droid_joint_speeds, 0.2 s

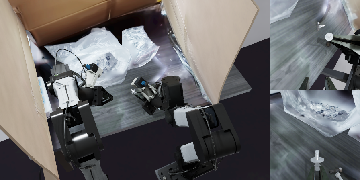R joints -8 76 14 27 -32 -29, 314 -104 64, 77 42 -48, 54 -83 14, 9. L joints -2 105 72 -57 48 31, 322 12 104, -3 -75 -67, -54 -55 64, 24. Camera -188 130 1048, 46 -20 -86, -41 -91 0

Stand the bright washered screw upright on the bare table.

[0.00, 0.34, 0.02, 0.36, -0.28, -0.30, 1.00, 0.00, 0.36, 0.26, -0.28, 0.13, 0.32, 0.74]
